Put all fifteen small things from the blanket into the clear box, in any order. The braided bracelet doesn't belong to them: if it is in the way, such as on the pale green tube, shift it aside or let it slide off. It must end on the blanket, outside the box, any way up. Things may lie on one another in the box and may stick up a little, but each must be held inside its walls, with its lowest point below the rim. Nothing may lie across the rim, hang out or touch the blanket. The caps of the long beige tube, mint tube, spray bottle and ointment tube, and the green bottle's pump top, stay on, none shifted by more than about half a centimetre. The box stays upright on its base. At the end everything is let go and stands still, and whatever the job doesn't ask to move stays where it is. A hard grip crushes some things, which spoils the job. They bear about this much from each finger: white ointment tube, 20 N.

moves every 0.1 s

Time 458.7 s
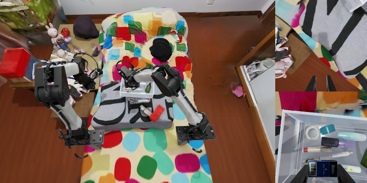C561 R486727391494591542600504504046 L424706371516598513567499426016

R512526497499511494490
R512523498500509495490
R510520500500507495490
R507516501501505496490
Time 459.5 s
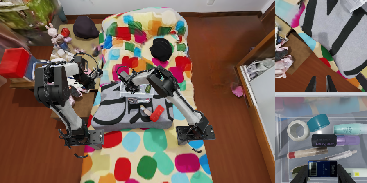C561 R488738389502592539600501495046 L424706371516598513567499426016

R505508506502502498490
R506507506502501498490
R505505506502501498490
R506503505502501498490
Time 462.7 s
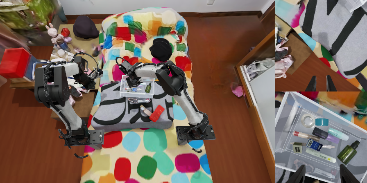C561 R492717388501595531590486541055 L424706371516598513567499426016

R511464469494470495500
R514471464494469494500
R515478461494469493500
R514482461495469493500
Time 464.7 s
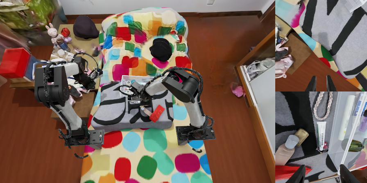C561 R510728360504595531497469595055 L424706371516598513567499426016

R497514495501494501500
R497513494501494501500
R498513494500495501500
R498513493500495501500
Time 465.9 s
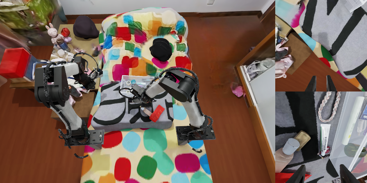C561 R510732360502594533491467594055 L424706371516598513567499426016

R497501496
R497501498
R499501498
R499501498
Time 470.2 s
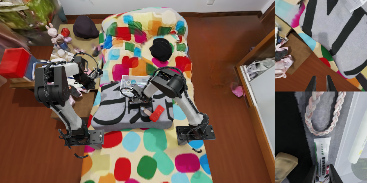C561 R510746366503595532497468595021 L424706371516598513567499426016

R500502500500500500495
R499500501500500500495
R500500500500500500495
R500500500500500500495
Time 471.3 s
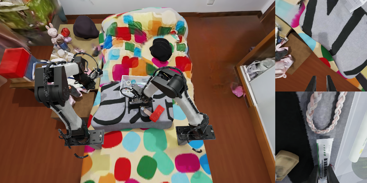C561 R510743366503595532496468595014 L424706371516598513567499426016

R497420499
R499417498
R503437508499502498500
R506457520498503497500
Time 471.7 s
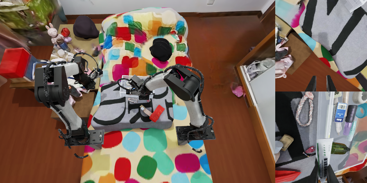C561 R506721369499594535498465594014 L424706371516598513567499426016

R508472526497503496500
R512482533497503496500
R511491534496502496500
R508499533496501495500
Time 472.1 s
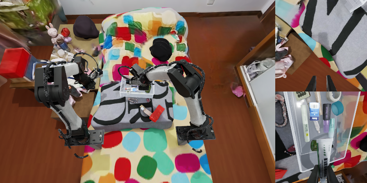C561 R507714384501593537504463593014 L424706371516598513567499426016

R508506532495501495500
R506507533495501496500
R505507534496500497500
R505517529496501497500
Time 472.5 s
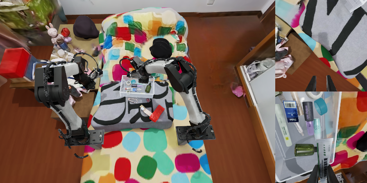C561 R507717398503593536507464593014 L424706371516598513567499426016

R505527523496501497500
R504531515495500497500
R504533505495499497500
R502528500497499498500
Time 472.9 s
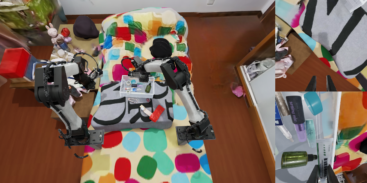C561 R509727403507594533507467594014 L424706371516598513567499426016

R500523498
R498519500
R497516501
R497514501
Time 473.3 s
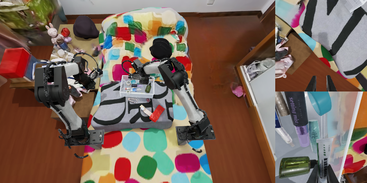C561 R510733403508594532507468594014 L424706371516598513567499426016

R498513499
R498510499
R498509497
R497510496
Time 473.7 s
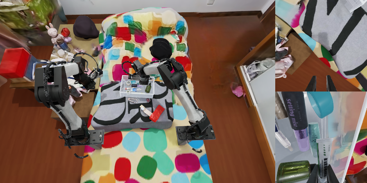C561 R509735403507594533507467594014 L424706371516598513567499426016

R496511495
R496512495
R498509495
R497506496
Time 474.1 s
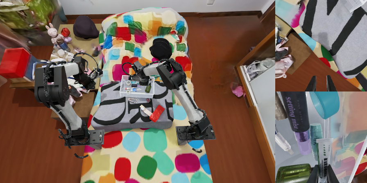C561 R509738403507594532507467594014 L424706371516598513567499426016

R497503497
R497503497
R497503496
R497503496
R498503496
R498503496
R499502496
R499502497
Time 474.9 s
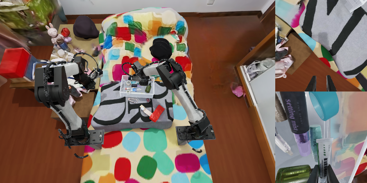C561 R509738403507594533507467594014 L424706371516598513567499426016

R499502497
R500501498
R501501498
hold
hold
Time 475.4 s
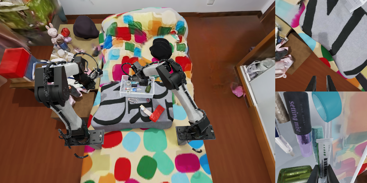C561 R509738402507594532506467594014 L424706371516598513567499426016

R501500499500500500509
R501500500500500500509
R499489502500500500506
R498479504
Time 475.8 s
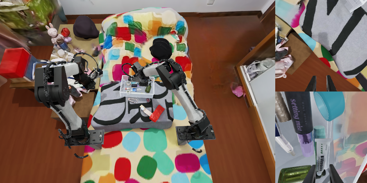C561 R509739402507595532506468594022 L424706371516598513567499426016

R498465502498506504500
R497450502497511507500
R497439498497518512500
R496429498499522515500
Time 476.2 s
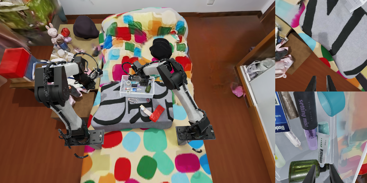C561 R509734399506596526515473595022 L424706371516598513567499426016

R497431491500525517500
R503442481499526517500
R508458470497527516500
R509467466497527515500
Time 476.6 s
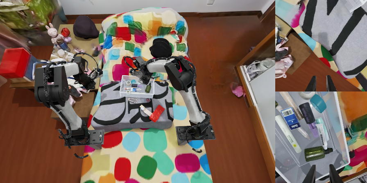C561 R510721392499597524541478589022 L424706371516598513567499426016

R505471468500528517500
R498469471504527519500
R493470475507527520500
R492471478509527521500
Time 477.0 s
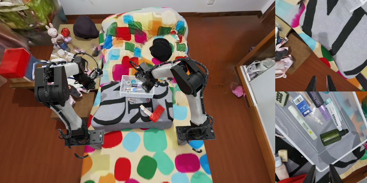C561 R514719378495597523563485576022 L424706371516598513567499426016

R492475480511528521500
R493478480511528520500
R492482483512529520500
R493486486514529519500
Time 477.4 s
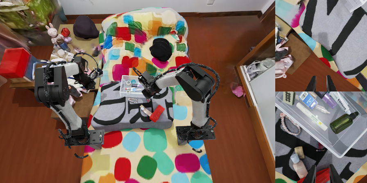C561 R515719366489595528580492559022 L424706371516598513567499426016

R494493494516530518500
R494499499517531518500
R492508510516527516500
R491515517515522514500
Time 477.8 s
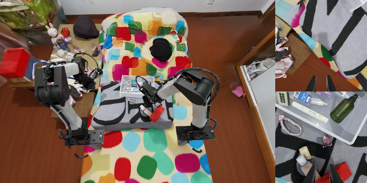C561 R515725359487591539592496539022 L424706371516598513567499426016

R492517520513517511500
R495518518510512507500
R494512517509508506500
R493508517509506505500
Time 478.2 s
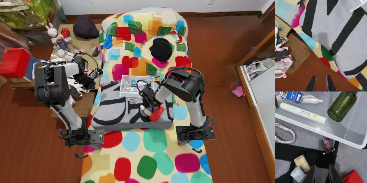C561 R515734361487589543595499530022 L424706371516598513567499426016

R495506515508504504500
R496504514508504503500
R497502513507503503500
R498501513506503502500
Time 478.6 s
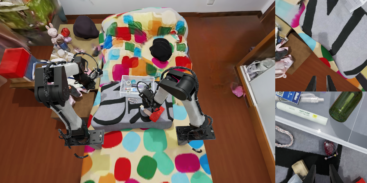C561 R515738361486588545596500529022 L424706371516598513567499426016

R499501512506503501500
R500501511506503501500
R499502512506503501500
R499499512506503501500
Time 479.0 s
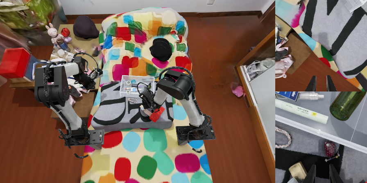C561 R515741361486588545596500529022 L424706371516598513567499426016

R499496512506503501500
R499493512506503501500
R499492512505503501500
R500493512505503500500
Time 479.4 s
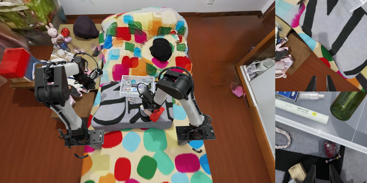C561 R514741362485588546596501529022 L424706371516598513567499426016

R500493511505503500500
R499493510505503500500
R498494509504502501500
R498495507503502501500
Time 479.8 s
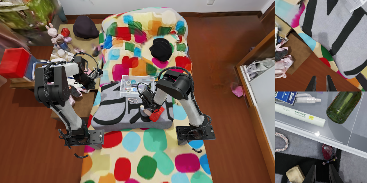C561 R515741363487586549596499528022 L424706371516598513567499426016

R497496505
R496497503
R496497503
R497498502
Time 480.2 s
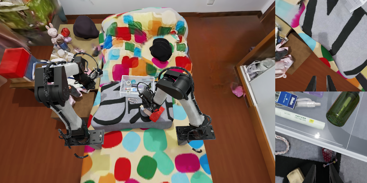C561 R515740364487586550596499527022 L424706371516598513567499426016

hold
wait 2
R500498505500503501505
R500496509501507501505
R500496512501509501500
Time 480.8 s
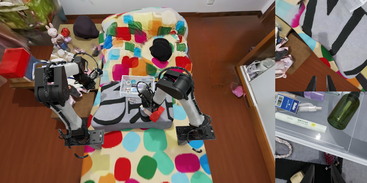C561 R513739366486584552597501524027 L424706371516598513567499426016

R504497509500508499500
R509504504499505497500
R513510501498503496500
R513513501498502496500
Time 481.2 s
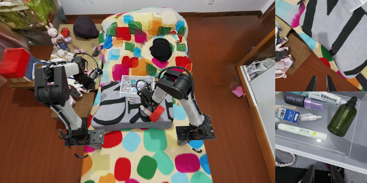C561 R512738369487583554598503520027 L424706371516598513567499426016

R512515502497501496500
R511515501498501496500
R508512501498500497500
R506509499498500497500
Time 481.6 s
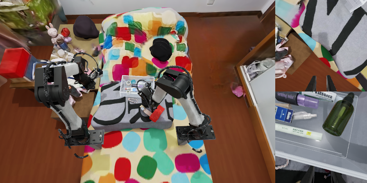C561 R514740369489584553598501518027 L424706371516598513567499426016

R505508500
R505508499
R507509498498499497500
R507508497498499497500
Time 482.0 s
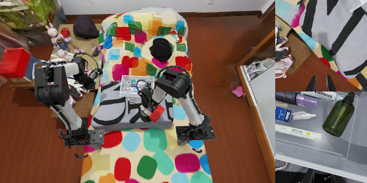C561 R514741370490584553598501518027 L424706371516598513567499426016

R505505498
R502502498
R502502498
R501502498
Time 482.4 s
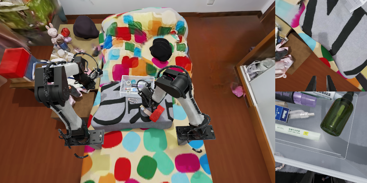C561 R515741370490585553598500518027 L424706371516598513567499426016

R501502498
R501501498
R501501498
hold
hold
R501501498
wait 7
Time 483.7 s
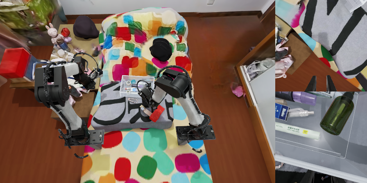C561 R515742369490585552598500519027 L424706371516598513567499426016

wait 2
R501504501
R501507501
R502509501
R500509503
R497505505502500502500
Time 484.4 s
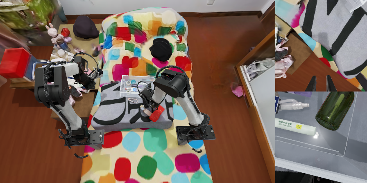C561 R517745368492586550598498519027 L424706371516598513567499426016

R496505506503500503500
R495505506503500503500
R495503506503500503500
R495500506502500502500
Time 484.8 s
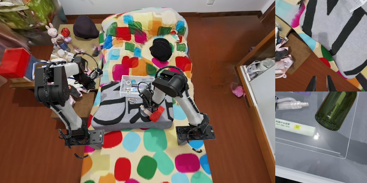C561 R517746368491585551598499518027 L424706371516598513567499426016

R497500504
R497500504
R497500504
R497500504
R497500504
R497500503
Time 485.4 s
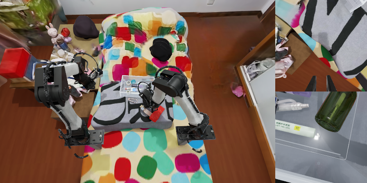C561 R516746369491585552598499518027 L424706371516598513567499426016

R497500502
R498500501
hold
hold
hold
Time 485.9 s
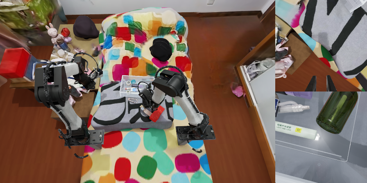C561 R516746370491585552598500518027 L424706371516598513567499426016

R500500500500500500481
R500500500500500500481
R500500500500500500489
R501500500500500500490
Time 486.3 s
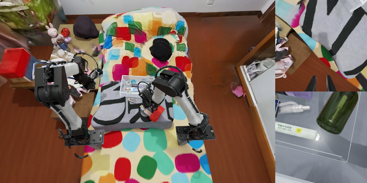C561 R516746370490585552598500518019 L424706371516598513567499426016

R501500500500500500490
R500500499
R499490487
R497480474
R499468476498494499490
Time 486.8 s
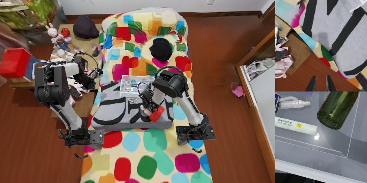C561 R516746366491586551598499520019 L424706371516598513567499426016

R497455483497488499490
R494448499497484501490
R495450502496479500490
R500459500493475497490
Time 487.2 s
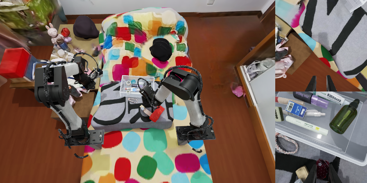C561 R513732366481586548594501534019 L424706371516598513567499426016

R502464496492473494490
R499466497491471493490
R492462502492470495490
R486460509493470496490
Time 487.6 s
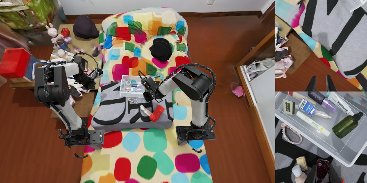C561 R513724368477591535583499556019 L424706371516598513567499426016

R486461511494470496490
R486468513494470495490
R486473513493470495490
R487483515493470494490
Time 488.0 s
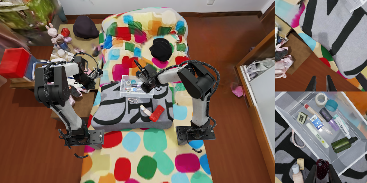C561 R507713378471592527566498575019 L424706371516598513567499426016

R488495514491470492490
R492510509491470490490
R493516507491470490490
R496522502492470491490
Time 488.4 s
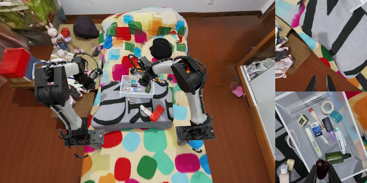C561 R503717386473595515543498590019 L424706371516598513567499426016

R497526499492470492490
R500529495493471492490
R500530492494471492490
R501528490495478495490
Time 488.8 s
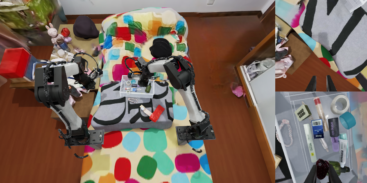C561 R502728388478597505518498598019 L424706371516598513567499426016

R501525490496486497490
R501520491496492499490
R498516494497495501490
R496512496498497502490
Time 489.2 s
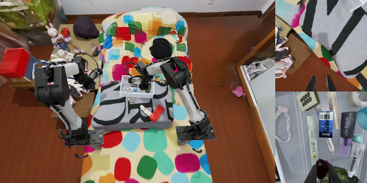C561 R504736385482598500509501600019 L424706371516598513567499426016

R495509499499498503490
R494507500499498503490
R494504499499499503490
R494504498
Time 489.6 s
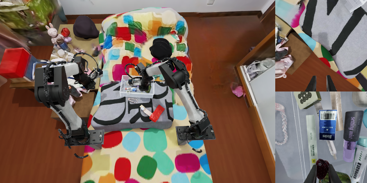C561 R504739385482598500508501600019 L424706371516598513567499426016

R493503498
R492504497
R493505496
R493503495
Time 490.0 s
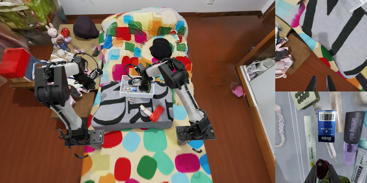C561 R504741386482598501508501600019 L424706371516598513567499426016

R493500496
R493498496
R494498496
R494498496
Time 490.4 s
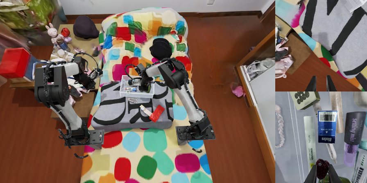C561 R503741386481598500508501600019 L424706371516598513567499426016

R495499496
R496499497
R497499498
R498499499
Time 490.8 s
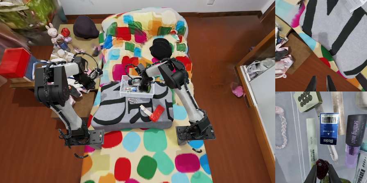C561 R503741385480598499507502600019 L424706371516598513567499426016

hold
hold
R499499500500500499517
R499499500500500499517
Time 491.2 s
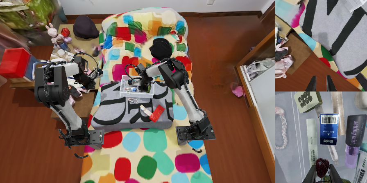C561 R502741385479598499508502600028 L424706371516598513567499426016

R498489501500500499513
R498481501
R500459500
R502437499
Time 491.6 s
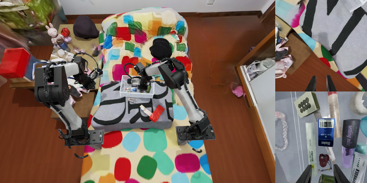C561 R501738386480598499507503600035 L424706371516598513567499426016

R508426490500493499500
R510419484502486501500
R517437473502480501500
R527463458500477499500
